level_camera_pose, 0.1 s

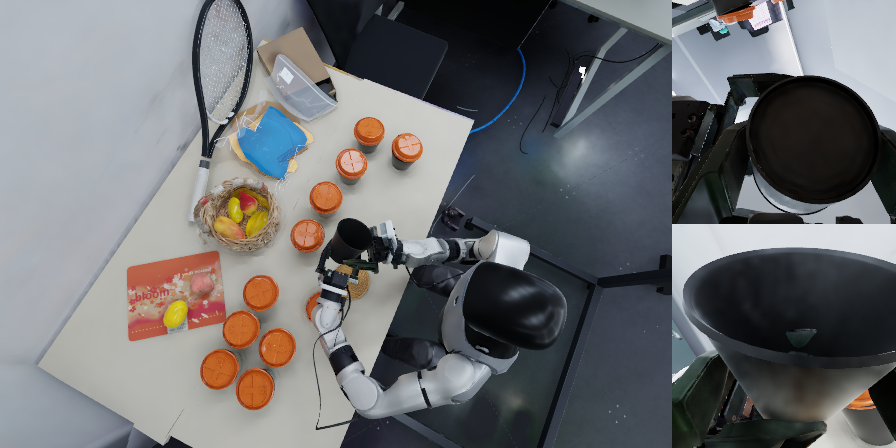R 25 763 152, -98 -22 5, -5 42 90, 81. L 21 775 157, 28 -7 96, -91 -33 24, 64. Camera 955, 0 96 27, 100 0 0
R506691288402478505495542590081 L505694289528493596409467524064

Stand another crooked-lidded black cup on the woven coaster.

R506690288403478506496543590082 L505694289528493596409467524057
